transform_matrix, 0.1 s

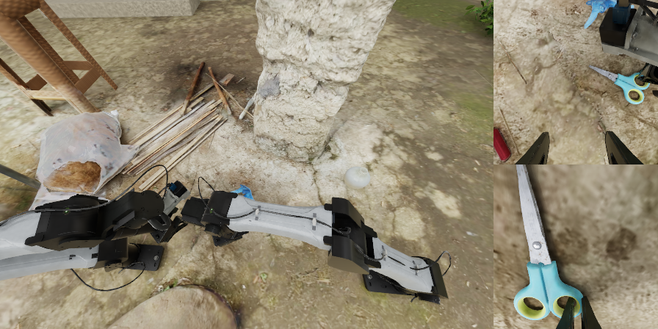R 87 88 13, 0 -1 -100, 43 -90 1, 9. L 108 238 104, 36 -34 -87, -61 -79 5, 55. Camera -24 8 622, 53 7 -84, 8 -100 -4
right matrix: 0.900 0.435 -0.002 0.087 0.435 -0.900 -0.009 0.088 -0.006 0.007 -1.000 0.013; gripper: 0.009
left matrix: 0.704 -0.610 0.363 0.108 -0.510 -0.790 -0.340 0.238 0.494 0.054 -0.868 0.104; gripper: 0.055

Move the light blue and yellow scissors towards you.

right matrix: 0.900 0.435 0.004 0.088 0.435 -0.900 0.035 0.092 0.019 -0.030 -0.999 0.039; gripper: 0.000
left matrix: 0.705 -0.609 0.364 0.108 -0.509 -0.791 -0.339 0.238 0.494 0.054 -0.868 0.104; gripper: 0.056
